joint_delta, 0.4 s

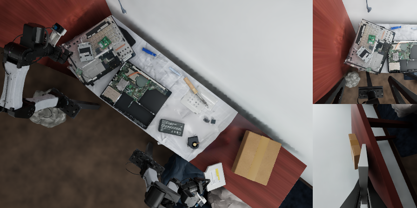R joints -85 99 18 54 -39 73, 139 -638 56, 69 -62 -36, -25 26 -93, 12. L joints 14 77 97 -85 6 12, 271 356 303, 44 0 -90, 0 -100 0, 95. Camera 282 -170 1265, 3 2 -100, 59 -81 0

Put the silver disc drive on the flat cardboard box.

R564302580265587549488
